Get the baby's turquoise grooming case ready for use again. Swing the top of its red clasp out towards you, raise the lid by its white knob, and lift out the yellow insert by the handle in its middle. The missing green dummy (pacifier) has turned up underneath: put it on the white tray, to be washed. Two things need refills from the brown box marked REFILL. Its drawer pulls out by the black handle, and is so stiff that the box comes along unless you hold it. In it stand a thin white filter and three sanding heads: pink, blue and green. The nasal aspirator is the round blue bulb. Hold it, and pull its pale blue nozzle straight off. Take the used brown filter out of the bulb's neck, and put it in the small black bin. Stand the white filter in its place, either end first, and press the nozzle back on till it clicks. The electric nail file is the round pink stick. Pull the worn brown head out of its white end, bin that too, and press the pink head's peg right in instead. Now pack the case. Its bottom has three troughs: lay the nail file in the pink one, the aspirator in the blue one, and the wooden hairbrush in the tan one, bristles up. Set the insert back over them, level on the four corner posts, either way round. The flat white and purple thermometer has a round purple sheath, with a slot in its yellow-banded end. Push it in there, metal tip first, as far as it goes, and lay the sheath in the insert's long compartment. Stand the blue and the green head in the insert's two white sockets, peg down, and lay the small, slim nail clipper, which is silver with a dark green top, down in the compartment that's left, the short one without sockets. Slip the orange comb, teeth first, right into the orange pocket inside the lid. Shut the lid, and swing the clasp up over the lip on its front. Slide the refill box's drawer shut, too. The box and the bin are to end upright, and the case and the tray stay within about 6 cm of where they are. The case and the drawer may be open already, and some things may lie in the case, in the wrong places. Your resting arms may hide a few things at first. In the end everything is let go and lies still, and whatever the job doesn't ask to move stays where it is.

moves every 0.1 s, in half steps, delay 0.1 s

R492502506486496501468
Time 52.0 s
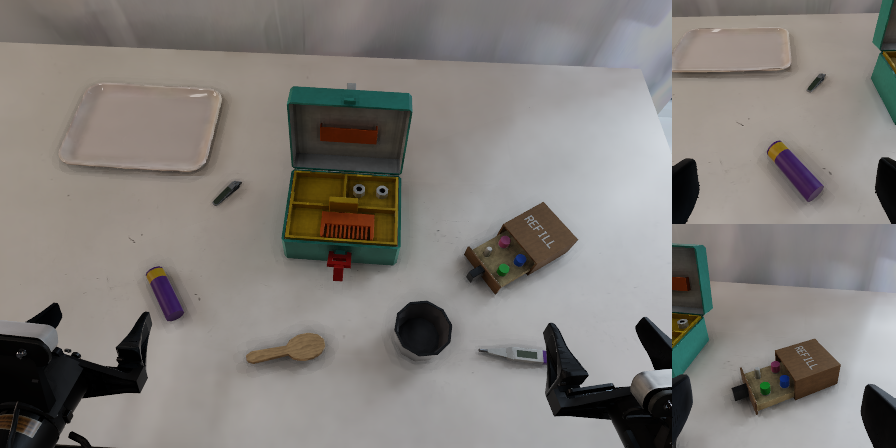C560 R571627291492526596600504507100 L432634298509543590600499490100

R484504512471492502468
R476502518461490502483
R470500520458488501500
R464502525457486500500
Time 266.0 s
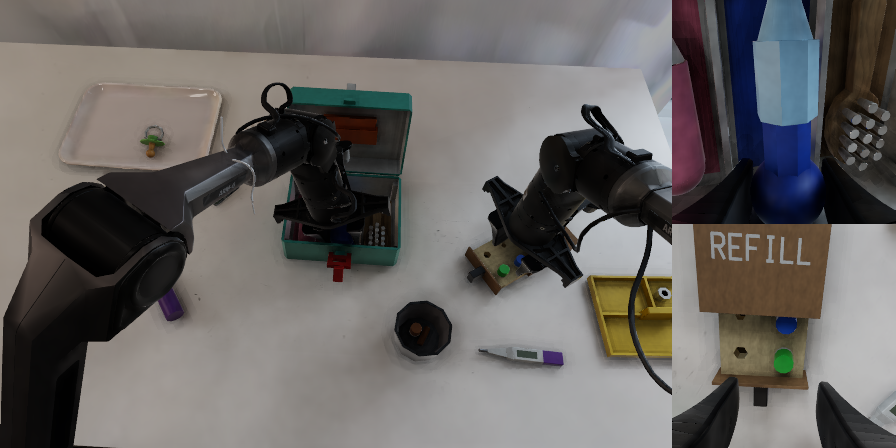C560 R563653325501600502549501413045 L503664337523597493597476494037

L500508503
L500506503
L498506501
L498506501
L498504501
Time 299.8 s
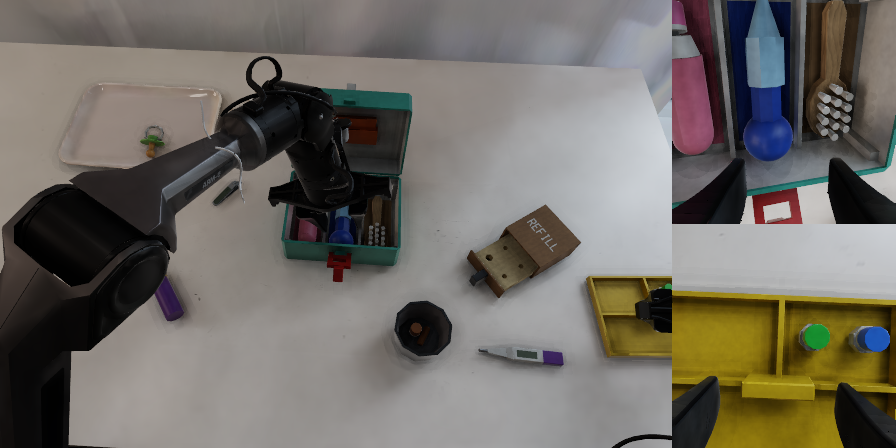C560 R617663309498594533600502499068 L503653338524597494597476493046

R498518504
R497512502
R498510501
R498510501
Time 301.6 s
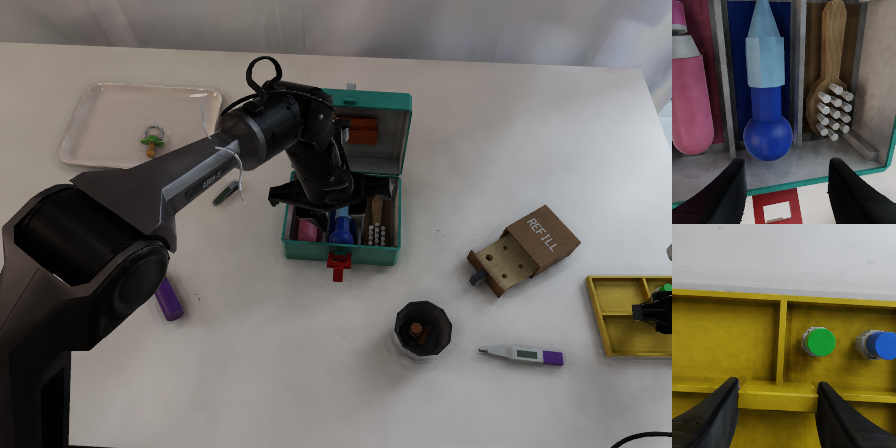C560 R617666309498594533600502500044 L503653338524597494597476493045

R500480500
R500458500
R500432500
R504410505
R505430506
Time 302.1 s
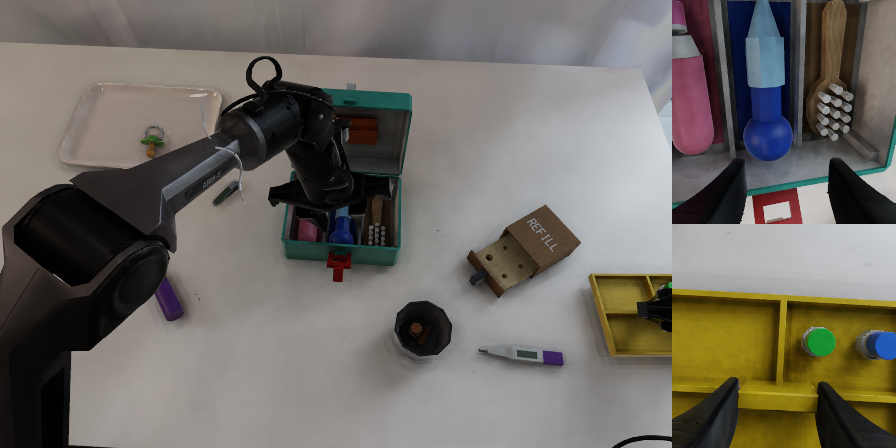C560 R616661309498595532600502500044 L503653338524597494597476493045

R506456505
R505478504
R506482505
R508482507504500495490
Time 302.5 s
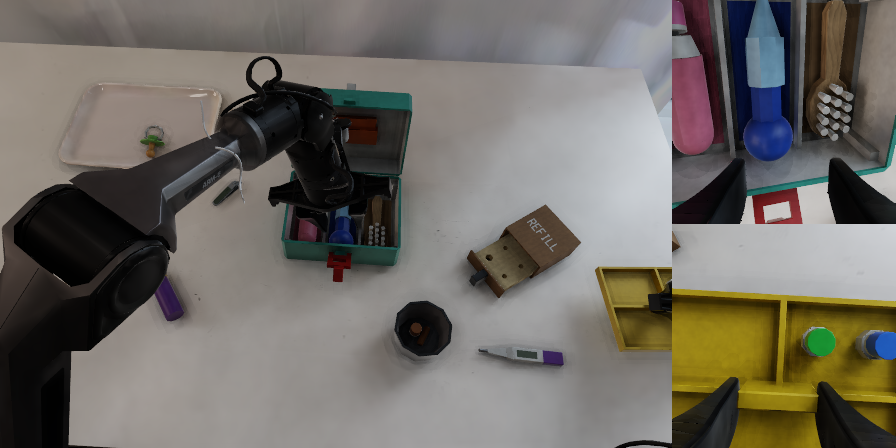C560 R615656308497595531600503501044 L503653338524597494597476493045

R508482507504500495490
R508486507
R505492504
hold
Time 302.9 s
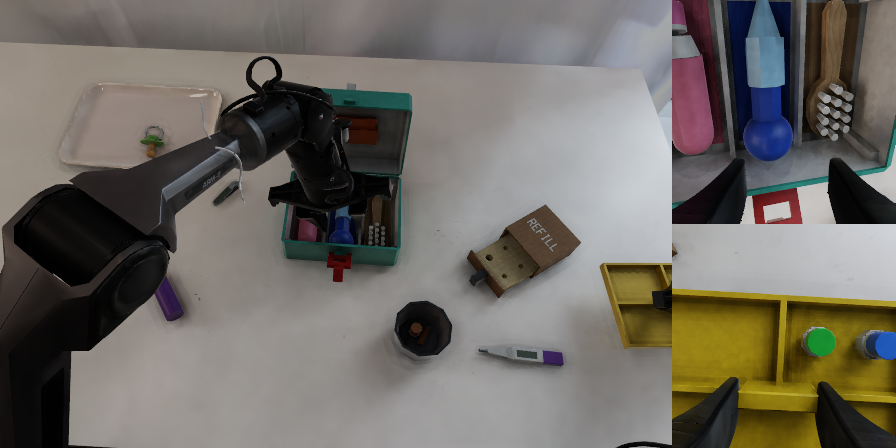C560 R616654309499595533600501500044 L503653338524597494597476493045

hold
hold
hold
hold
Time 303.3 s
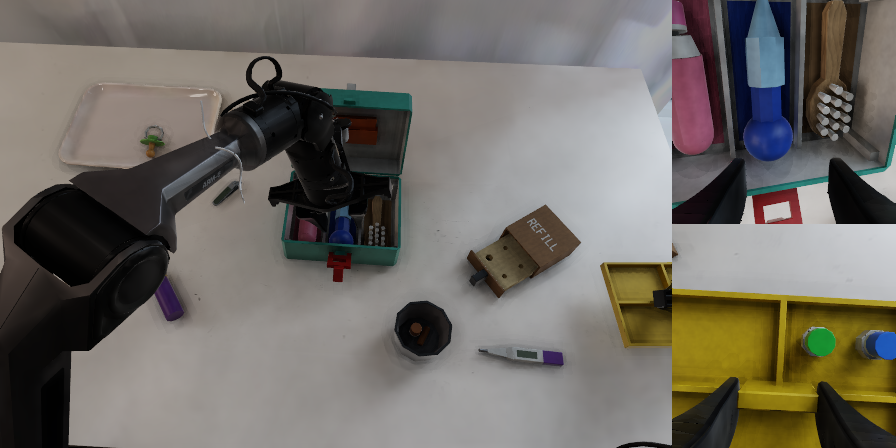C560 R616654309499595533600501500044 L503653338524597494597476493045

R476482505 L474492499500494500500
R454464512501502502490 L448484497502488499500
R436454515 L430478497503484498500
R428456514 L424474502505482496500
R425458516501502504490 L428472504506480495500
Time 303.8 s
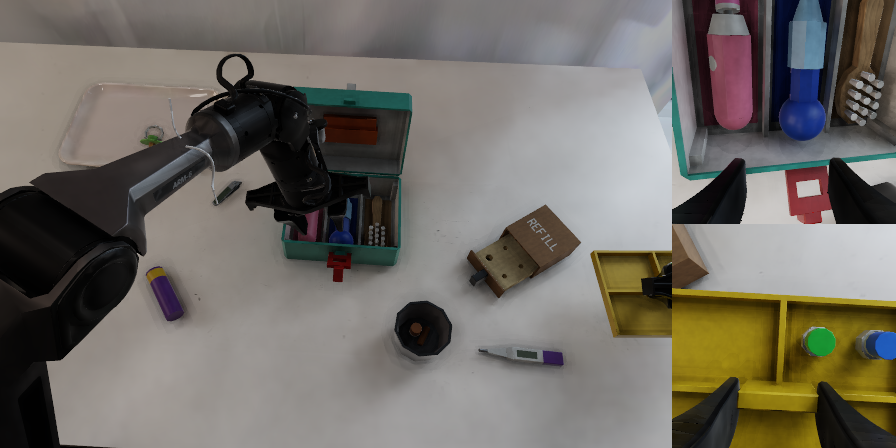C560 R609648312499594534600501500044 L494651336523597494597477500045

R428460517 L430474503506482495500
R424470519501504502490 L430474503506482495500
R422480519 L428474501505482496500
R420486520501504502490 L428474501505482496500
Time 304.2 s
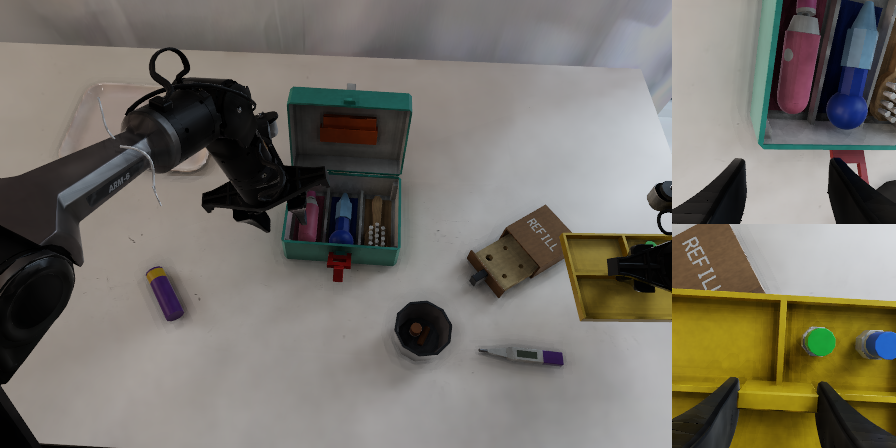C560 R596641315498594534600503500044 L481646335525597499596476510045

R420492520 L428474501505482496500
R420496523 L428474501506482495500
R420498527506504501490 L428474501505482496500
R420496530506504501490 L427474500506482498500
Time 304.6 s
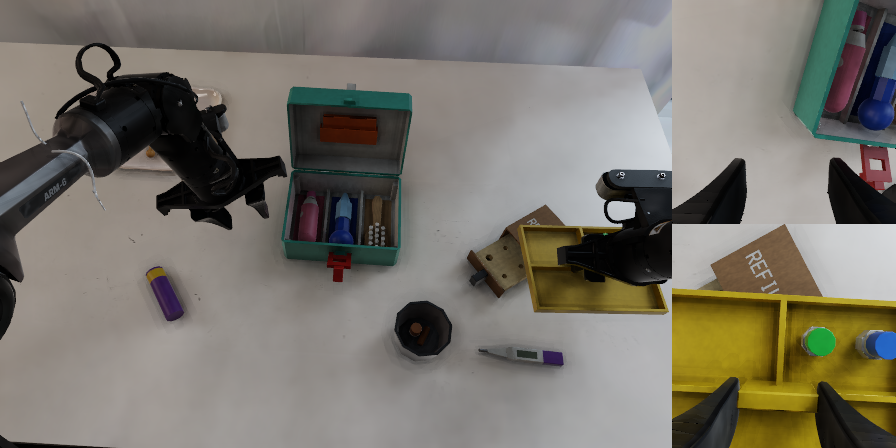C560 R582640317497594533600504499044 L468642334526597503595474520045

R420498530506504501490 L427474500506484498500
R420500530 L426474495505484496500
R420502530 L452484496500490497500
R418502531504504502490 L478492497
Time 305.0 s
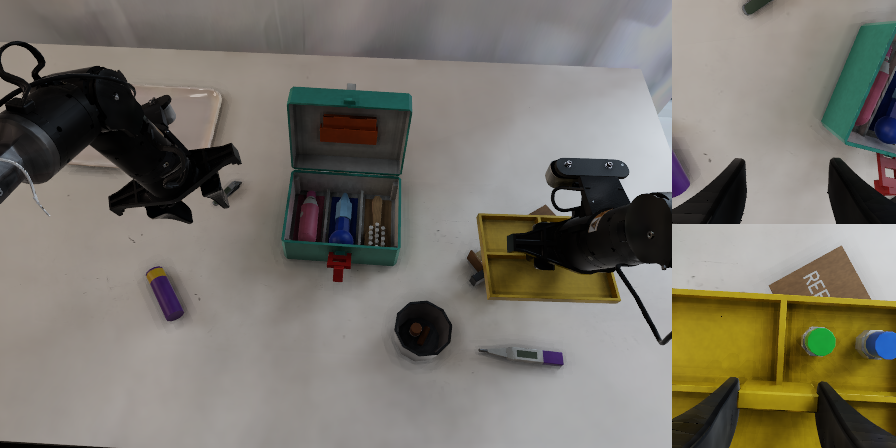C560 R568639321497594534600504498044 L456637335526596510592472529045

R417502530 L496498498
R417504530
R416504528
R418504527
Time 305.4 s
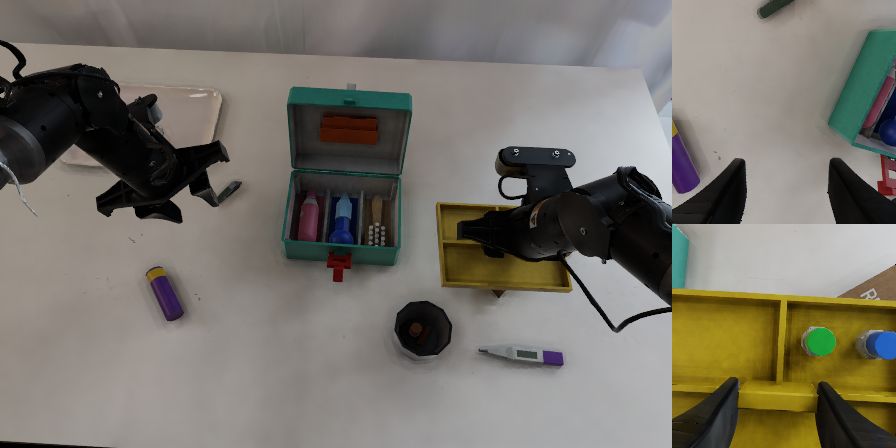C560 R553639325497593536600505497044 L454636335526596510591472531045

R416504525501502502490
R418506524
R418506521
R418506521
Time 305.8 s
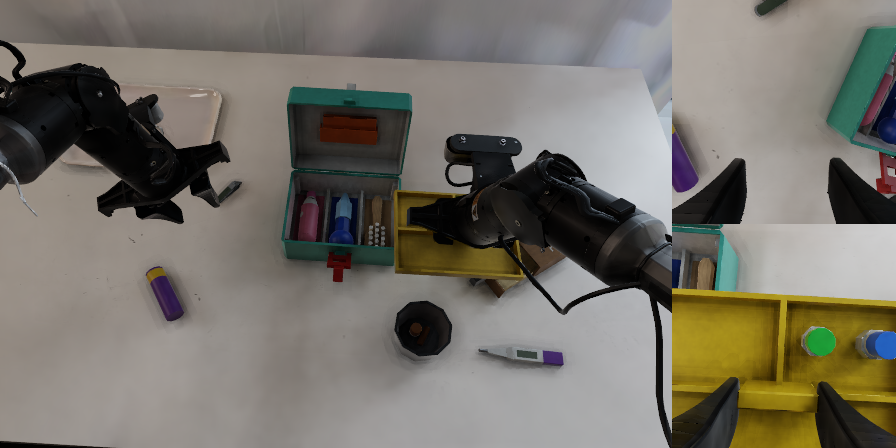C560 R539639329496593537600506496044 L454636334526596509591472530045

R418506521500502500490
R420506520
R420506520
R421504522502502499490
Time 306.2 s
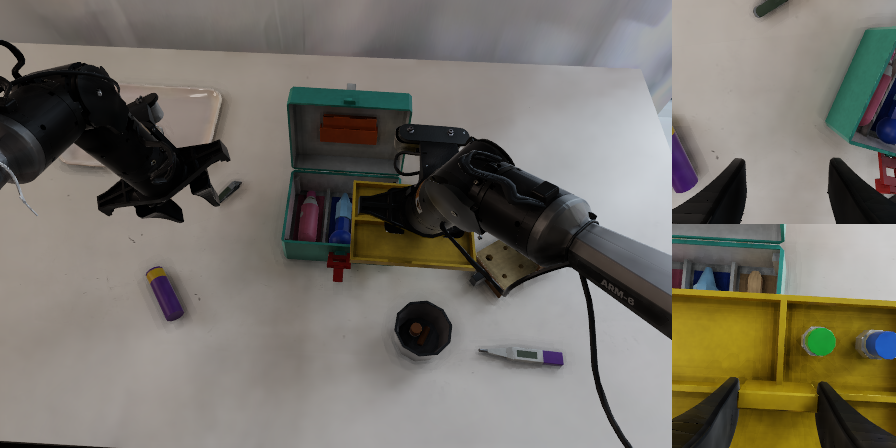C560 R525639332495593537600507495044 L454636335527596510591472530045

R426506521
R448506514
R458506511
R463506510
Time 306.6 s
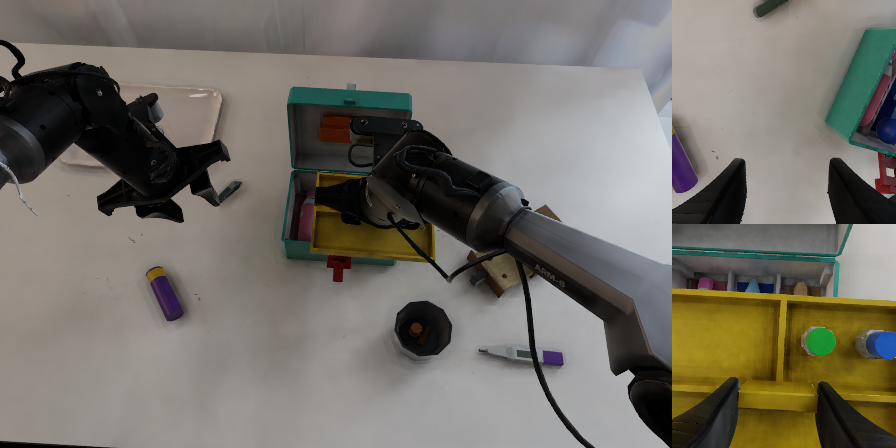C560 R513639335495592538600507495044 L454636335527596510591472530045

R466506511
R470506510499500498490
R475508506
R479506506
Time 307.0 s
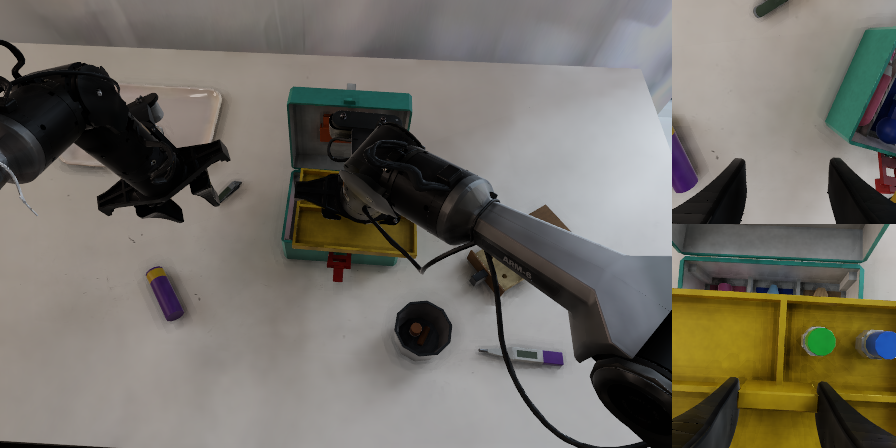C560 R507639337496593538600507494044 L454636335527596510591472530045

R482508506500500497490
R484508505
R484506505
R485506506502500499490
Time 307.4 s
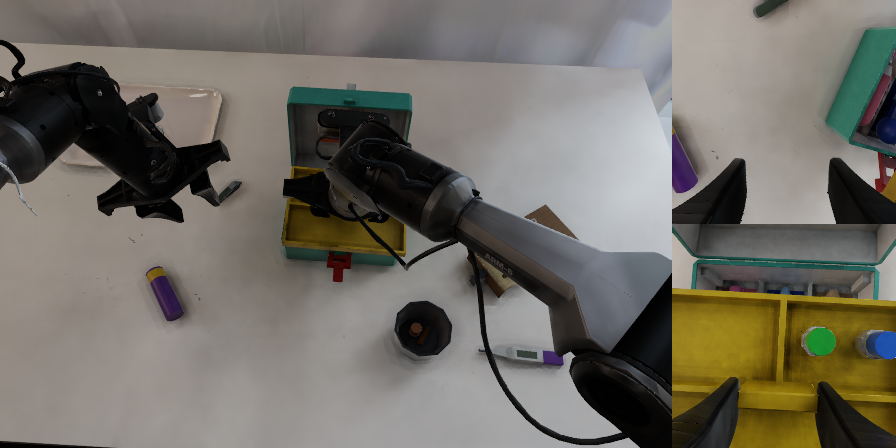C560 R504639338496593538600507493044 L454636335527596510591472530045

R491506504
R497506502
R500506503
R500506503
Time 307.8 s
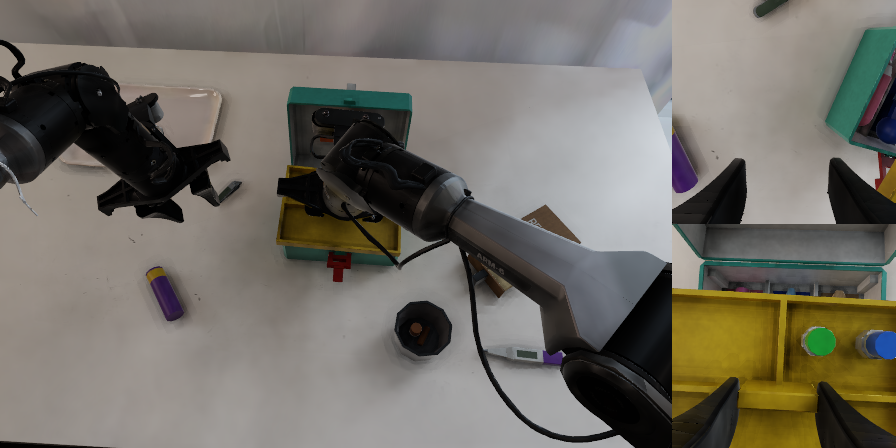C560 R502639338496592538599508493044 L454636335527596510591472530045

R500506503
R500506503
R500506503
R498504501
hold
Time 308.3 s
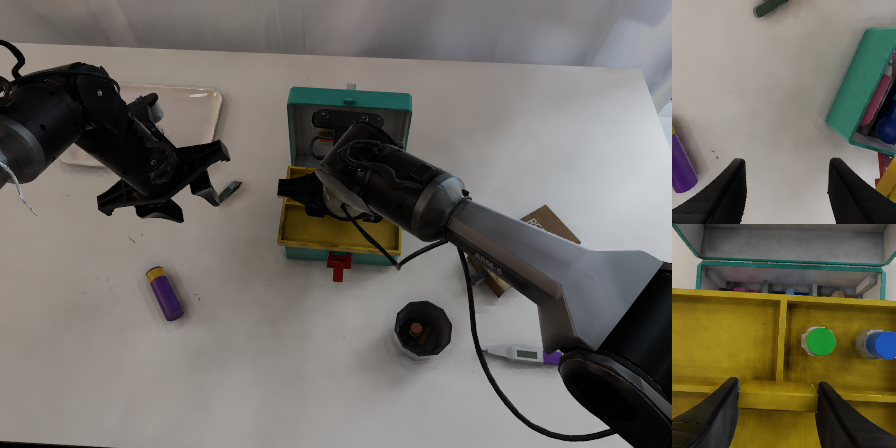C560 R503639338496592538600507493044 L454636335527596510591472530045

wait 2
R499512526504500502490
R500524547509500506490
R499534558510498507490
R507536562510500507490
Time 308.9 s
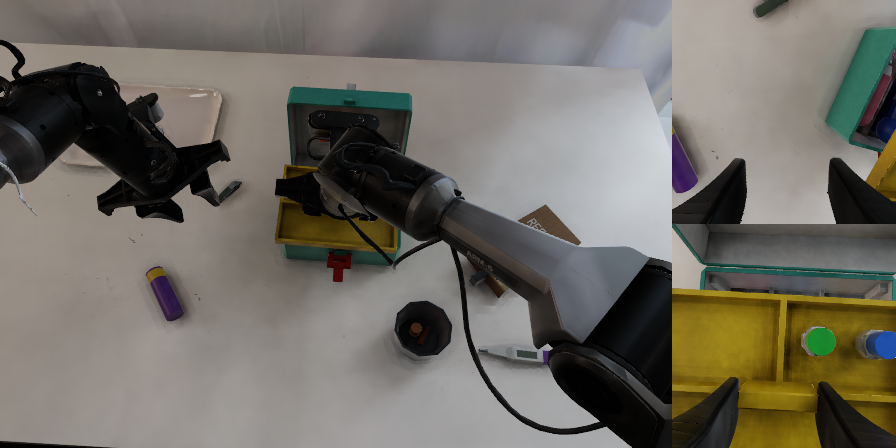C560 R501642342495591540599508494044 L454636335527596510591472530045

R508534541508500504490
R507530520
R506528505
R509528498
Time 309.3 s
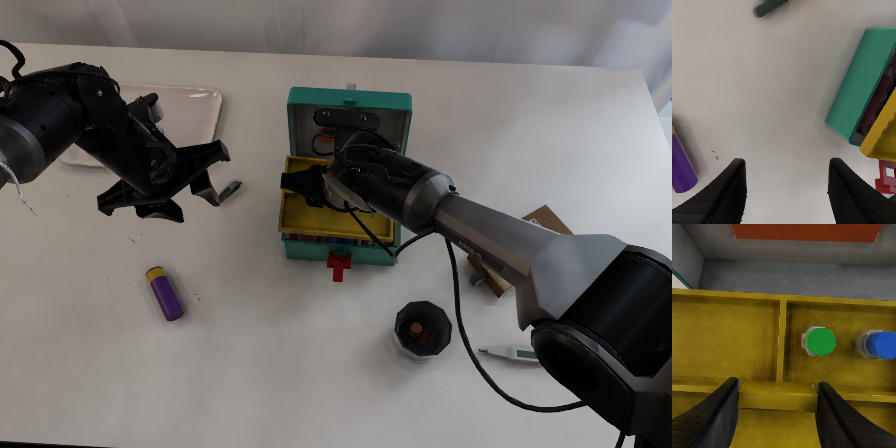C560 R501647348492589544599511496044 L454636335527596510591472530045

R514522492
R519514486
R524506482
R527500480
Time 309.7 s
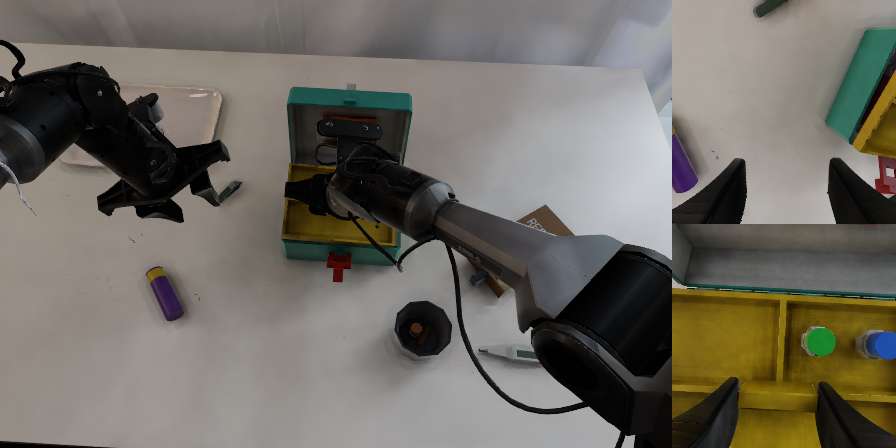C560 R503650347491589545599512496044 L454636335527596510591472530045

R524504482
R518506484495504496490
R515514486488504494490
R513518488484504492490
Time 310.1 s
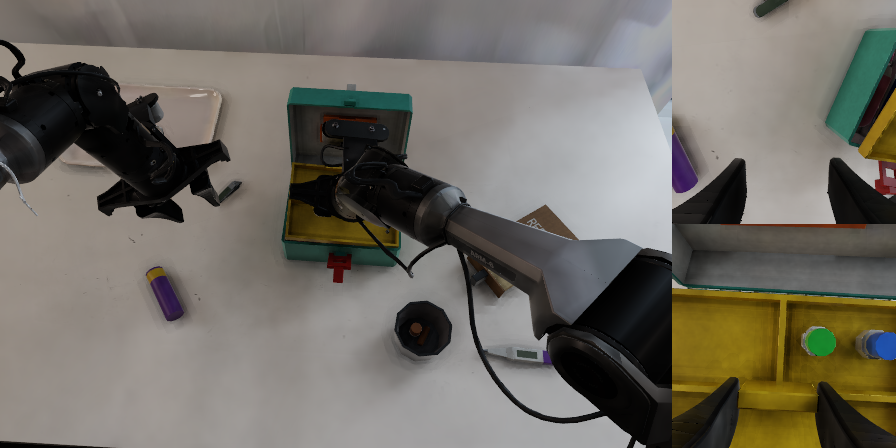C560 R504649346490588546599512497044 L454636335527596510591472530045

R510522490482504489490
R511524492479504488490
R508526491479504488490
R510528490476504488490
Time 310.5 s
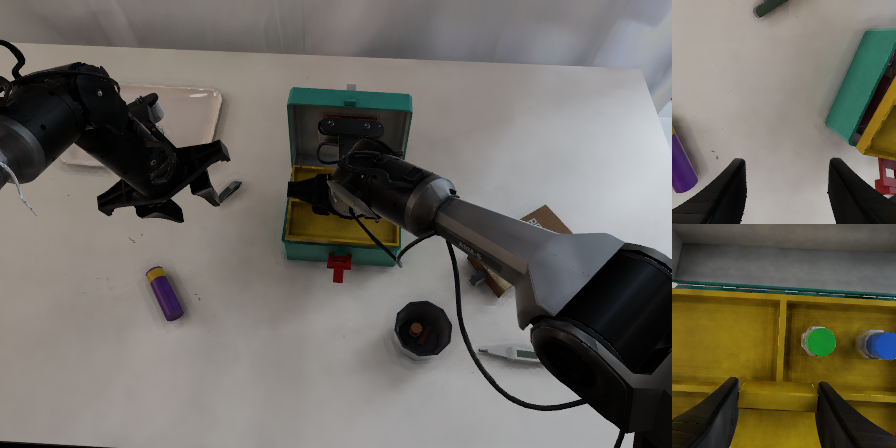C560 R504651347495591541600508496044 L454636335527596510591472530045

R510524487481504492490
R509520486485502494490
R507516490491502494490
R504516495492500496490
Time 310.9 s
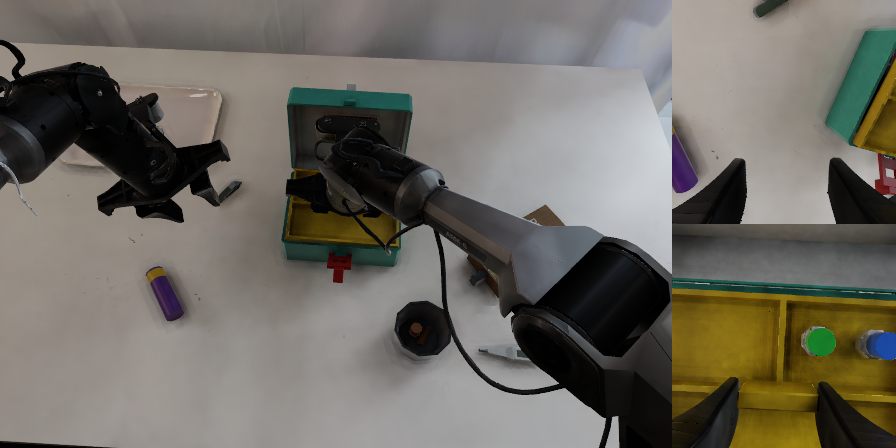C560 R504653347498593536600505493044 L454636335527596510591472530045

R499512498492500496490
R498512501493500498490
R497510500
R499508498
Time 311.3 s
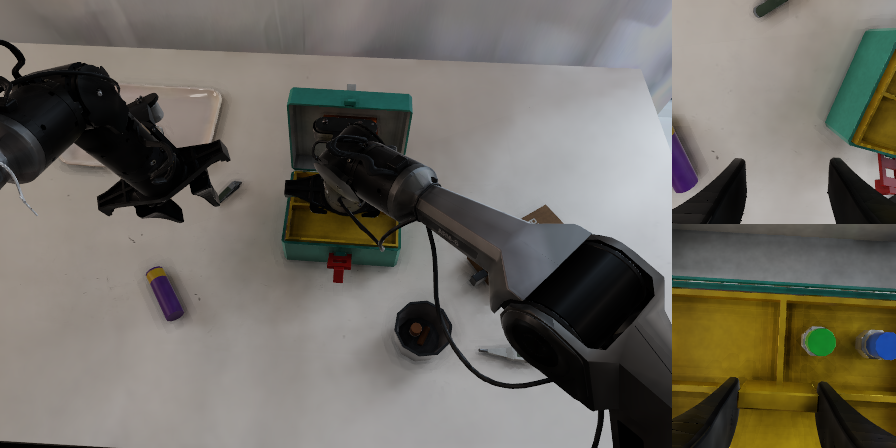C560 R504654348500594534600503493044 L454636335527596510591472530045

R500508497
R500508497
R500508497
R502508496
R502508496
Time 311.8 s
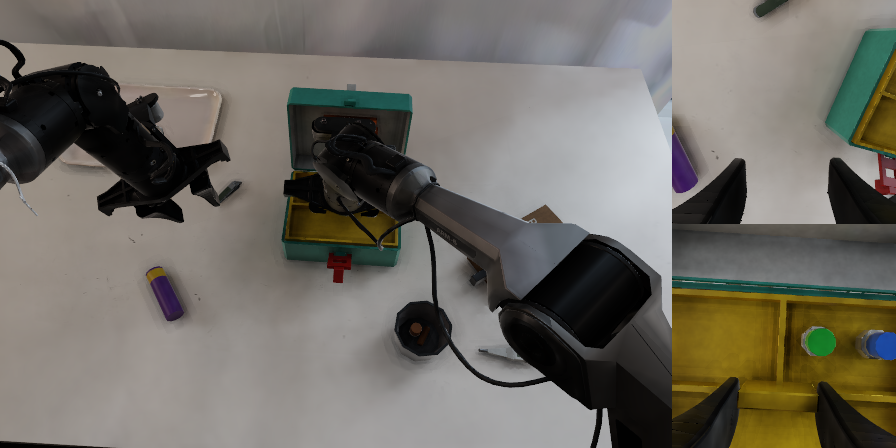C560 R503654348500594534600503494044 L454636335527596510591472530045

R500508497
R503506498
R502506499
R500506497
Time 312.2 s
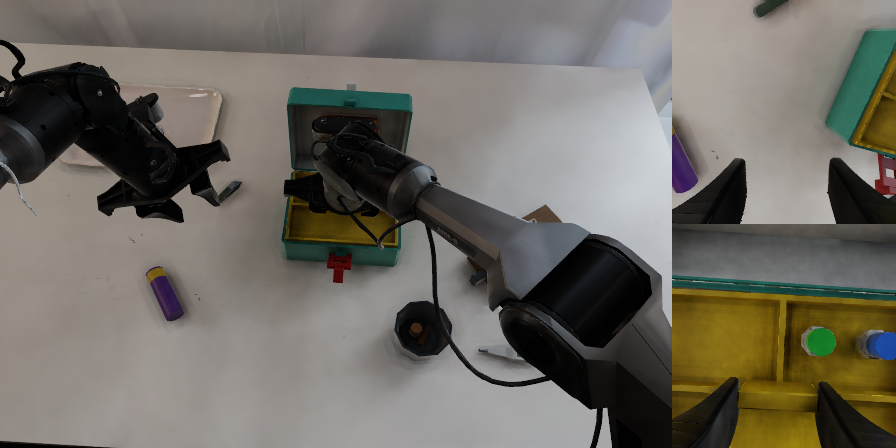C560 R503654348499594534600503494044 L454636335527596510591472530045

R502506499
R502506499
R502506499
R502506499
R502504499
R502504499
R502504499
R502504499
R502504499
R502504499
R502504499499500498523 L496504495502516503504
R502504499499500498523 L494508489505532506500
R504474492499502498519 L494512485504540509500
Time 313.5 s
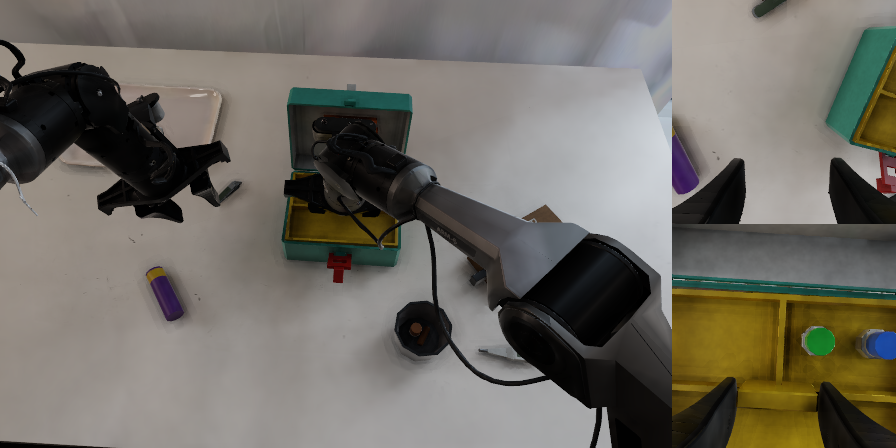C560 R503655348499594533600503494055 L454636335527596509592472526047

R511438484 L492514483502540509500
R512424483499502498500 L490516483502534509500
R528422471499516506500 L488518481500536510500
R544434462498528511500 L488518481501540512500
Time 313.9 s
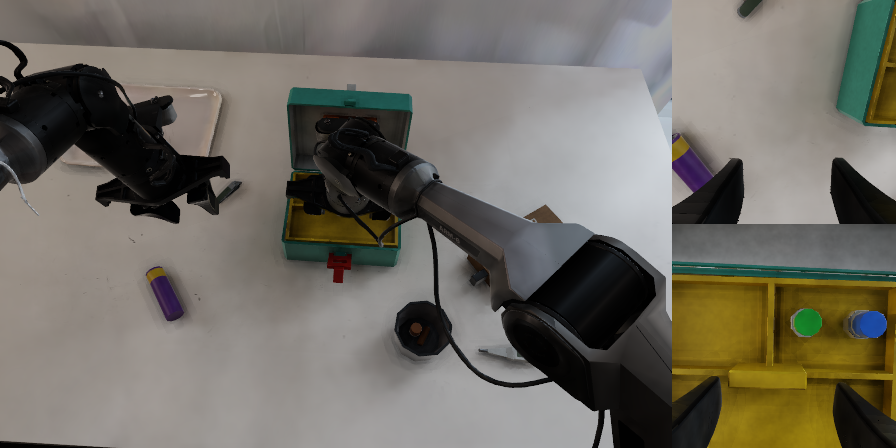C560 R505651345502596529600501491066 L454637333525597507597475506049

R540454470498524511500 L491516484500532510500
R549474468497528512500 L490516483500534510500
R558484464495532514500 L490518480500540510500
R542484473498526511500 L491516482500532507500
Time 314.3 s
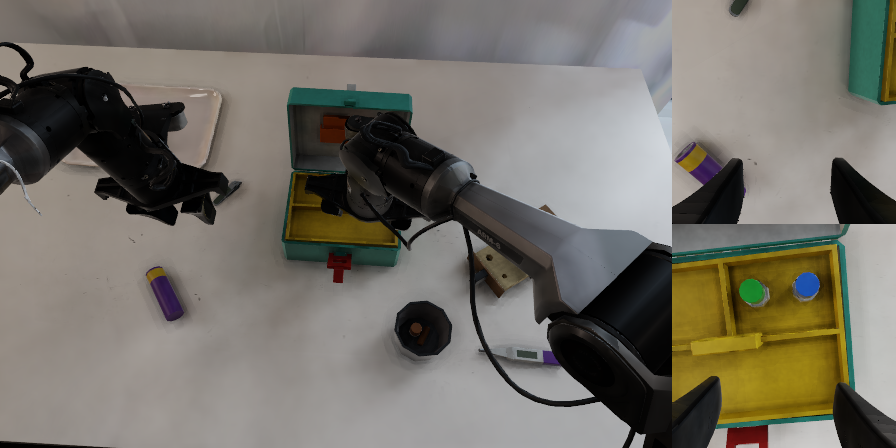C560 R513648338501597525597505475066 L452639332522597504597479487049

R545484474498528511500 L491516482499534508500
R552484469498532514500 L490516480500538510500
R541482474501524512500 L492514483499530508500
R545484474500528513500 L491516482500534510500
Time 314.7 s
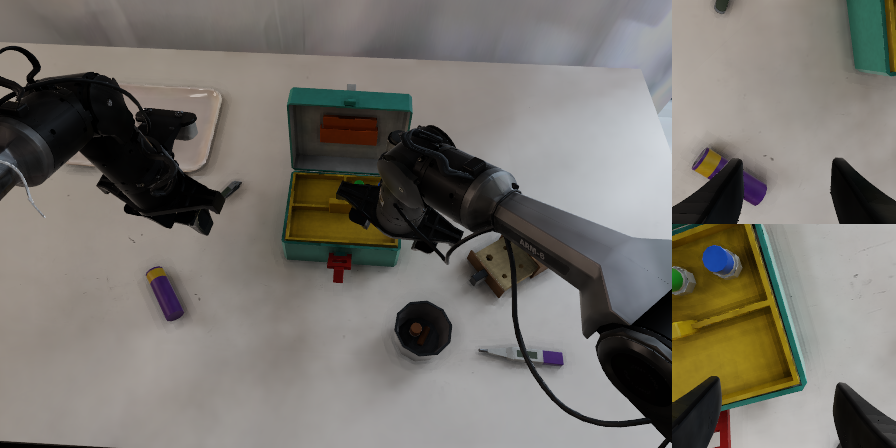C560 R522649332501598520590508457066 L451640330519598502593482469049

R550488467498532514500 L490516480500538510500
R539486476498524511500 L492514483500532507500
R545488474498528511500 L491514482500534507500
R553488468497532512500 L491516482500538510500
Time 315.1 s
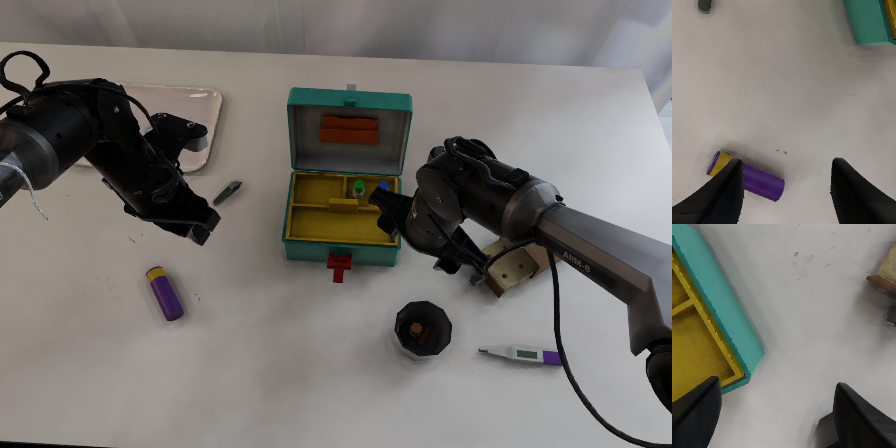C560 R530651327499599516581510442066 L451641328516599500587486453049

R542486476500524510500 L492514483502530509500
R545488474498528511500 L492514483502534509500
R550492467498532511500 L490514483502538509500
R541490474500524510500 L492510486503532508500
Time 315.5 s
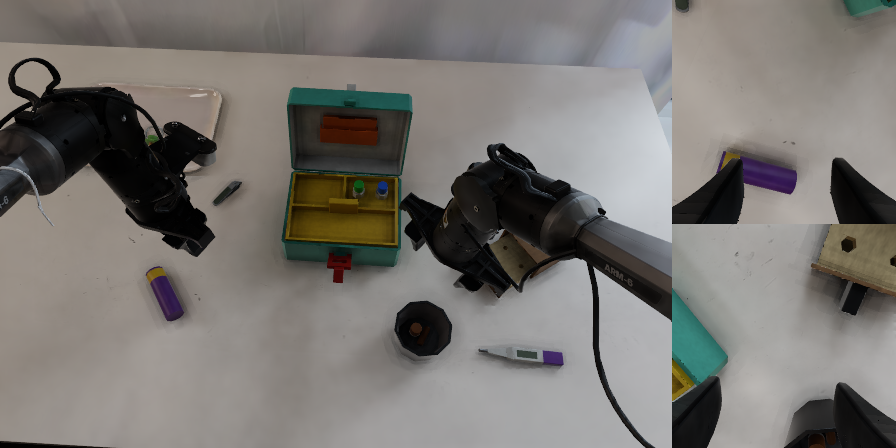C560 R538652321496599512569511429066 L450643326512599497577489438049

R546492471498526511500 L490510487503534508500
R553492468497530512500 L491510484504538509500
R542490476500524510500 L492506489504532509500
R546492471497526510500 L492506489506534508500
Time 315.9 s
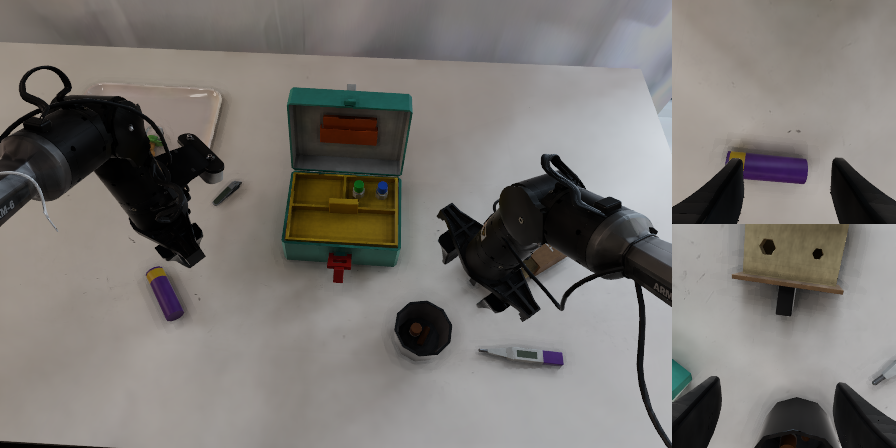C560 R547653315493599508554511417066 L449645323508600495564491424049

R552494466498530511500 L491506492509538508500
R542494473499524508500 L492504493508530507500
R546496471499526508500 L492506493508534507500
R553496468497532510500 L491506492508538507500
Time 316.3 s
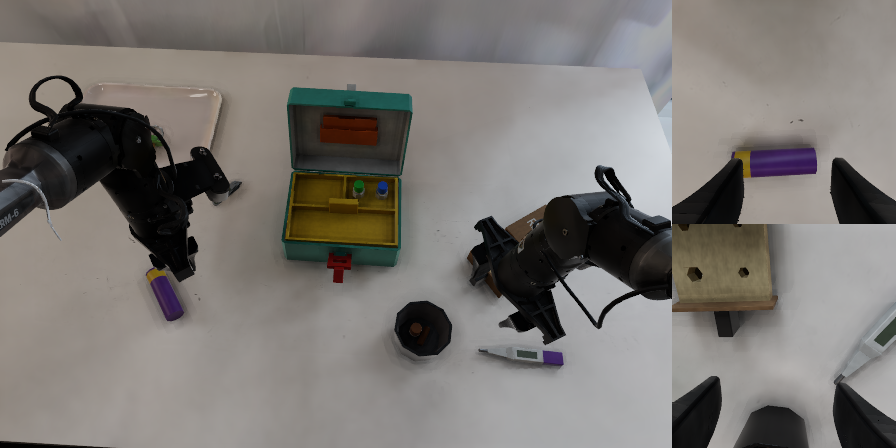C560 R555654309489599505539509408066 L448647322504600495550494414049

R544494475499524508500 L492504493506532505500
R546496471497526510500 L492506493508534507500
R552498463497528510500 L493506490509538508500
R542496469499520508500 L494504495508532507500
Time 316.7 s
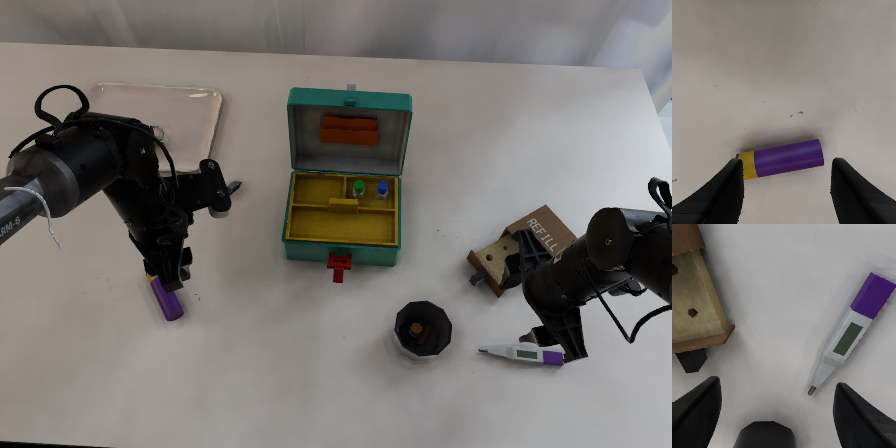C560 R563656304485599504520507402066 L447648320501600496534496406049

R545498466497522510500 L492504493508534507500
R552498463496528511500 L491506492508538507500
R542498469496520508500 L492506493508530507500
R544498462495522506500 L492506493506534508500
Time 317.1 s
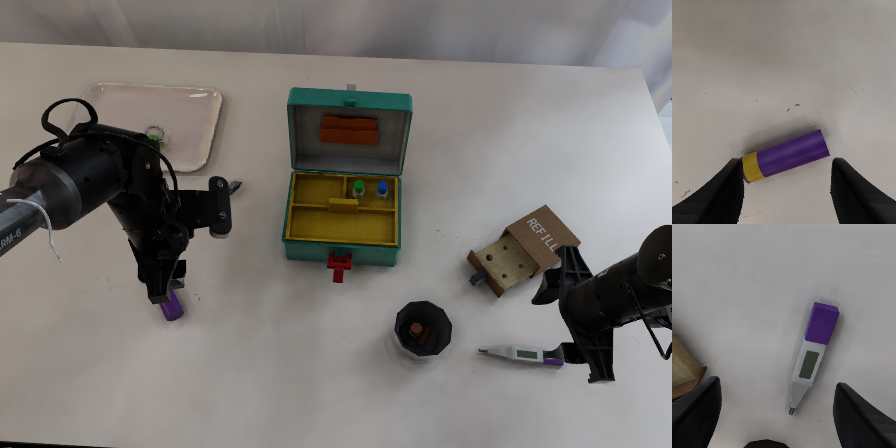C560 R572657298480598504501504400066 L446649318497600498516498401049

R548498461494524509500 L492506493508536507500
R542498466496520508500 L494504495506532505500
R520496477498508504500 L494506492508536507500
R504492489 L493506490509542508500
